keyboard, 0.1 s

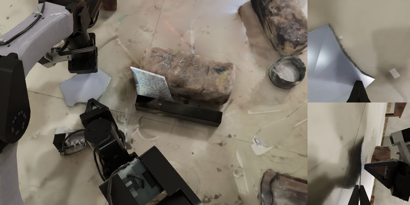R -156 726 281, -40 36 85, -17 -93 31, 2. L -174 735 388, -1 100 2, -8 -2 100, 0. Camera 755, 0 93 36, 100 0 0

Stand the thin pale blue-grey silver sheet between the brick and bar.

R> x2
